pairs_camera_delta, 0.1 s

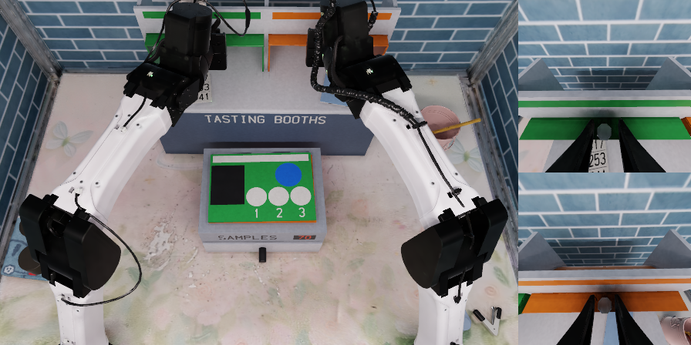R 134 -262 756, 2 -58 81, 100 1 -1, 27. L -104 -263 763, 4 -63 78, 100 3 -3, 33. Camera 867, -1 -45 -89

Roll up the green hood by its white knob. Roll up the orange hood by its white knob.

R: position x=+1 y=+2 z=+0 rotation rx=-0.5 ry=+0.0 rz=+0.1 grip=+17 | L: position x=-3 y=-1 z=-3 rotation rx=+0.4 ry=-0.6 rz=-0.4 grip=+42
